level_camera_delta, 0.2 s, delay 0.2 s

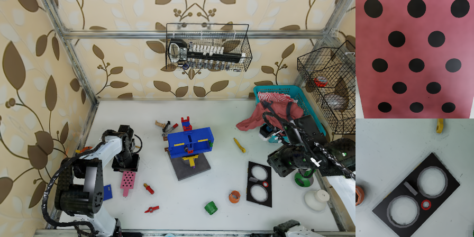R 305 611 321, -9 90 44, 85 -16 50, 29. L -228 851 400, -1 100 0, 100 1 -4, 55. Camera 893, -1 78 63, 100 2 0

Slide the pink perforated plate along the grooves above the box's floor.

R433508434525453466501 L555412452502541487459
